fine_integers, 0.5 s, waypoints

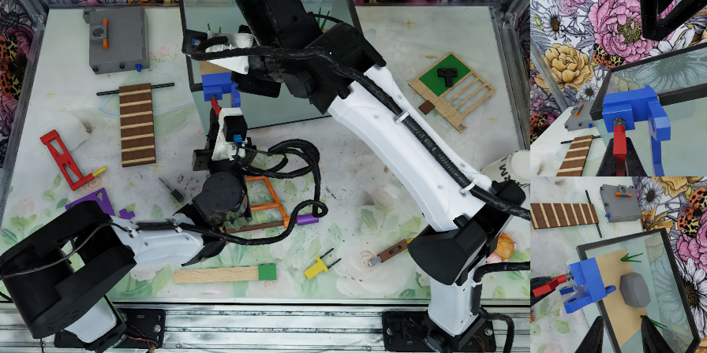R 404 54 286, 54 46 -70, 83 -18 52, 35. L 351 101 192, 98 20 4, 20 -94 -27, 9. Camera -1 3 844, 34 2 -94, 1 -100 -2
40397,5418,28606,20604,19813,11893,3455,35069,10081,19187,-19724,760,-19896,853

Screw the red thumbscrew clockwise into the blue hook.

40399,5422,28585,20613,19819,11876,3468,35268,10008,18701,-13758,9870,-12488,44
